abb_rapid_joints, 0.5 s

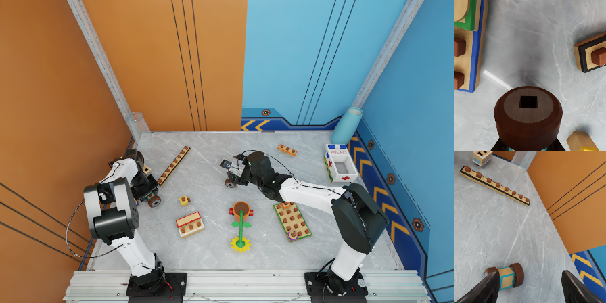R joints 42 102 64 13 0 -41, 389 42 169, 68 59 -43, 71 -38 60, 65. L joints 16 103 71 -56 4 -24, 314 387 52, 4 -6 -100, 65 -76 7, 31. Camera -135 58 871, 65 1 -76, 0 -100 -1
T_ROB_R: MoveAbsJ [41.8,101.6,63.7,12.5,0.5,-40.8], vmax, fine, tool0;
T_ROB_R: g_MoveTo 65.0;
T_ROB_L: MoveAbsJ [16.2,102.8,70.6,-56.3,3.7,-24.3], vmax, fine, tool0;
T_ROB_L: g_MoveTo 30.8;

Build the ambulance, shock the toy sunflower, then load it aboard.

T_ROB_R: g_MoveTo 65.8;
T_ROB_L: MoveAbsJ [16.3,104.6,69.9,-55.8,0.2,-23.7], vmax, fine, tool0;
T_ROB_L: g_MoveTo 0.0;
